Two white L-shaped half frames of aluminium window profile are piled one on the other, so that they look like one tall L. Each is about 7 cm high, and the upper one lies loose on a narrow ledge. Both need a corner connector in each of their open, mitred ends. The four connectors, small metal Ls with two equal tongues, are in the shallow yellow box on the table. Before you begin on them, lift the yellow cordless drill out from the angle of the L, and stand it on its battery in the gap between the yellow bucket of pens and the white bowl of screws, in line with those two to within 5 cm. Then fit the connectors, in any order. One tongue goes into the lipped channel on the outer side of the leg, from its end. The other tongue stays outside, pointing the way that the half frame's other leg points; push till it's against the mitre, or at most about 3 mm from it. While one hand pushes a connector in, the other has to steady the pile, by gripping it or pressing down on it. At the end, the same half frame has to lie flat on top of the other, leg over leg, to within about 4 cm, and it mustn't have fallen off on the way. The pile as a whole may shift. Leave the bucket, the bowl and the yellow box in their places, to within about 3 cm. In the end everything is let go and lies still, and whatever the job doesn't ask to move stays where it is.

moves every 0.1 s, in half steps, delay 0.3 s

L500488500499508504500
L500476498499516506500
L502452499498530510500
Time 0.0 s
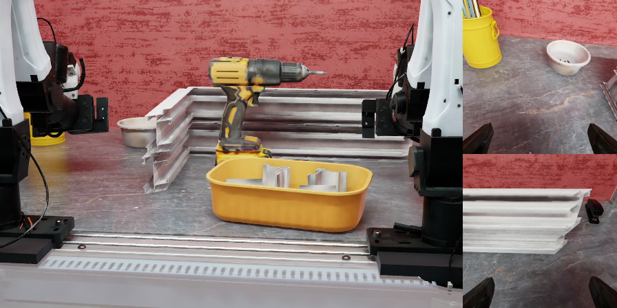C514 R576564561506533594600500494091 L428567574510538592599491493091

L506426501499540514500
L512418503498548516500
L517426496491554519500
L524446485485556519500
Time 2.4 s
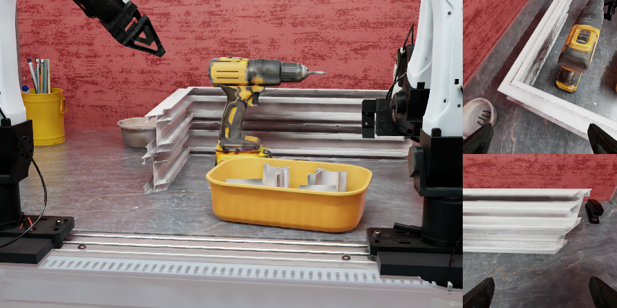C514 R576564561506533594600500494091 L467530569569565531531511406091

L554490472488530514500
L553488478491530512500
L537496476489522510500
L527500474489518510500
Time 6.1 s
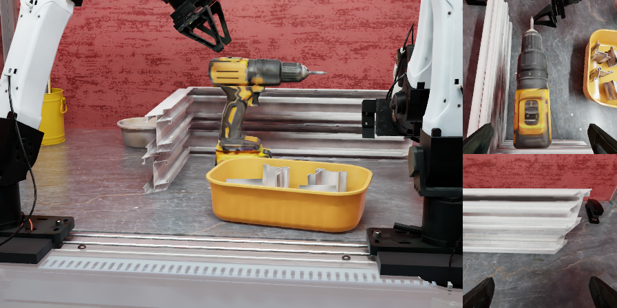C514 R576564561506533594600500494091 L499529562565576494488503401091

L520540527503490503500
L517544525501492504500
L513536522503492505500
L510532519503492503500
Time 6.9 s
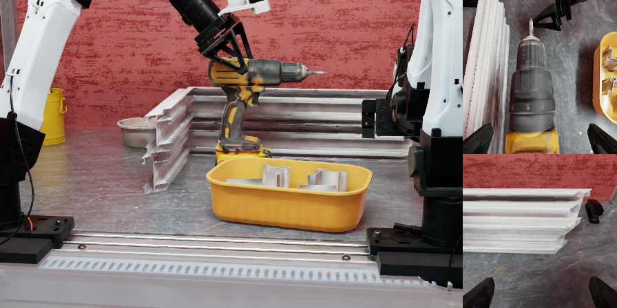C514 R576564561506533594600500494091 L508539562565576495487504401091

L504518515503494503500
L501518515503494503500
L501510515503494503500
L499510514503494503500
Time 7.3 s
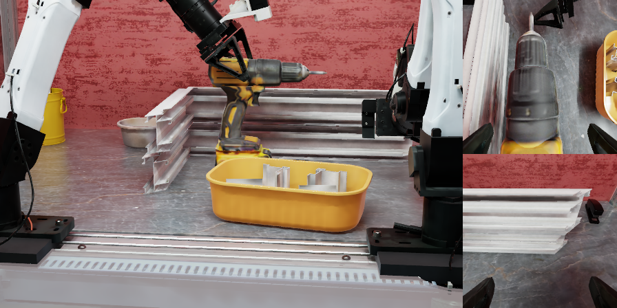C514 R576564561506533594600500494091 L509542562565576495488504401091

L497510512501494504500
L497510512501494504500
L497510512501494504500
L498508510501494502500
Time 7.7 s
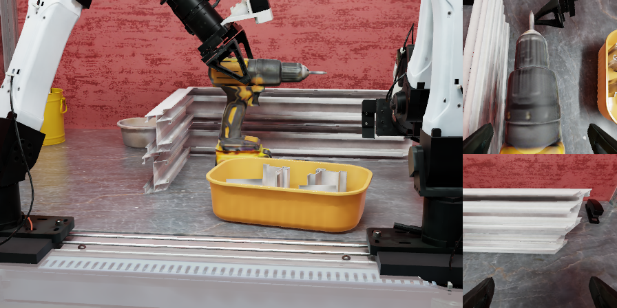C514 R576564561506533594600500494091 L509542562566575496487505401091

L498508508
L499508506
hold
hold
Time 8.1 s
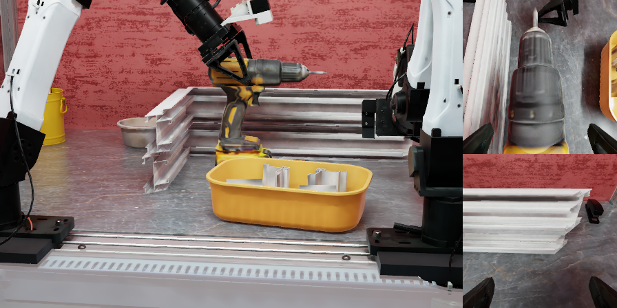C514 R576564561506533594600500494091 L509543563565576497489506401091

hold
hold
hold
L500500500500500502460
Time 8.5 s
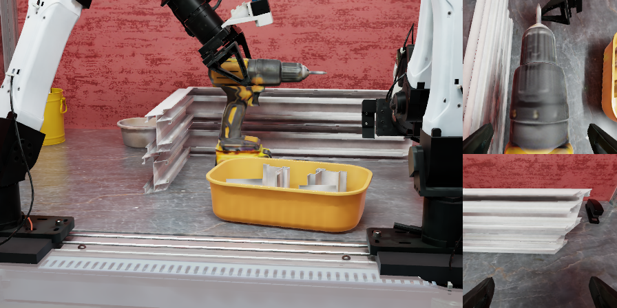C514 R576564561506533594600500494091 L509544564565576498490506401091

L500500498500500502460
L498500500500500500460
L499498498500500500460
L500498498500502500460
L500498498500502500460
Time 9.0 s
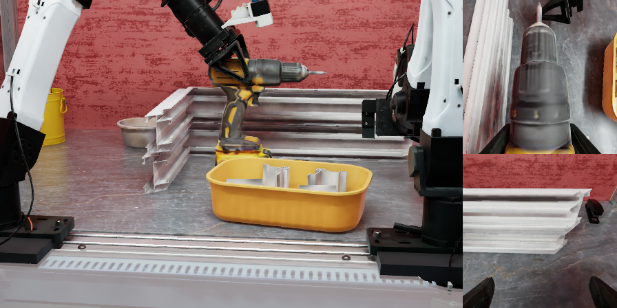C514 R576564561506533594600500494091 L509544564564576498491506401051

L500498498500502500460
L500484498
L500468498
L499442496
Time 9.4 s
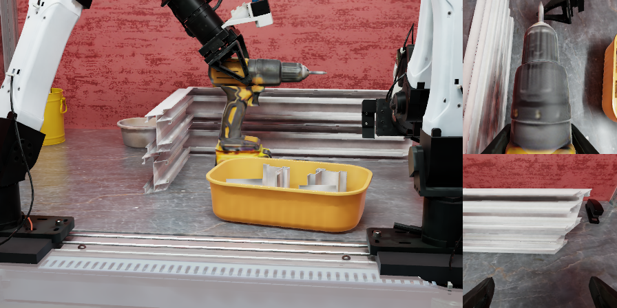C514 R576564561506533594600500494091 L509544564564577499491505401050

L497414495500498498490
L487382487502486492490
L478348478505474487490
L483350475507478481490
L488352474510482478490
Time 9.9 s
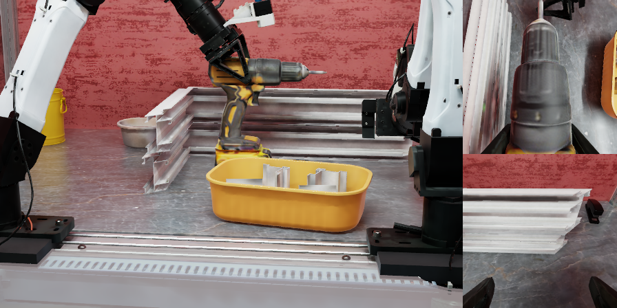C514 R576564561506533594600500494091 L509544565560580497490503401050

L492352473510488474490
L498352475513492472490
L502352476515496471490
L504352476516498469490
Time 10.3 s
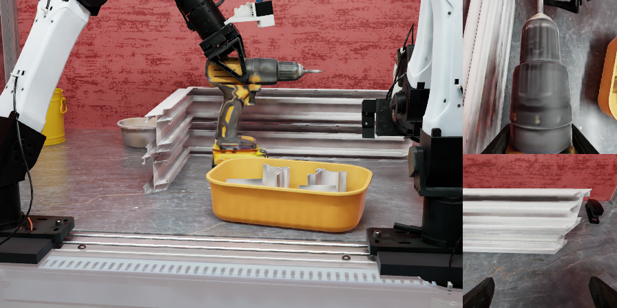C514 R576564561506533594600500494091 L507544565556583499498500400050

L507354479518500469490
L513358489524502467490
L508330492530492462490
L511350497529492464490
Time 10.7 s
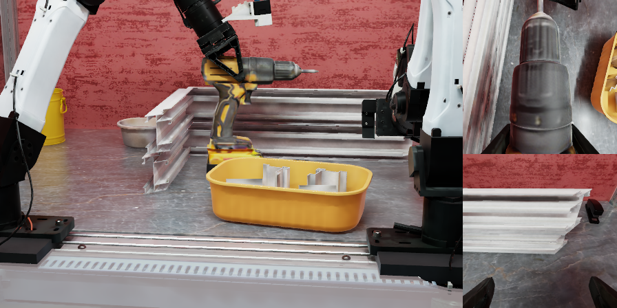C514 R576564561506533594600500494091 L504543563553585497503494400050

L501346494524482467490
L495354495521472472490
L489360495516464475490
L481358495516458477490
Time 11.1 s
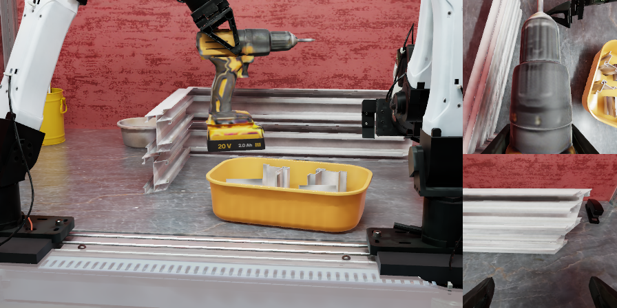C514 R576564561506533594600500494091 L503528560559581505508499400050

L474354498519452480490
L486382507521466482490
L498416516522478485490
L510448525522490487490
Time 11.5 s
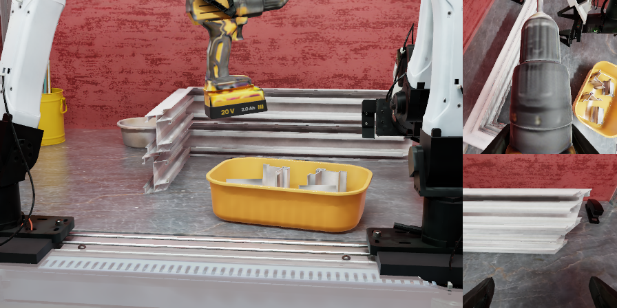C514 R576564561506533594600500494091 L499512557562577515526498404050

L517470533523494491490
L520474538525496492490
L523470541527496490490
L523468541528498488490
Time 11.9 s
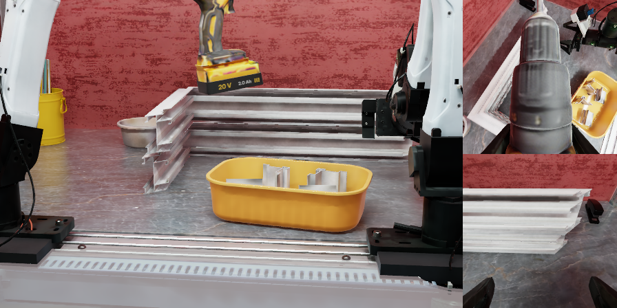C514 R576564561506533594600500494091 L495502553561576521537497407050

L523466541526498488490
L524466539524500485490
L523462534522500485490
L522466530520502486490
